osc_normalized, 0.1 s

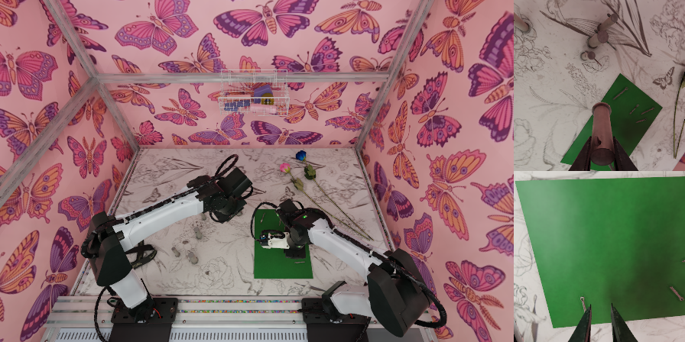R 178 -169 70, 7 13 -99, 100 -5 6, 18. L 281 20 170, 36 -14 -92, 55 -77 33, 19. Camera -126 -62 882, 63 1 -78, 0 -100 -1

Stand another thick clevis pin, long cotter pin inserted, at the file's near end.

[-0.010, -0.008, -0.051, -0.013, 0.004, 0.018, 0.61, -0.004, 0.015, -0.003, 0.016, 0.052, 0.095, 1.00]
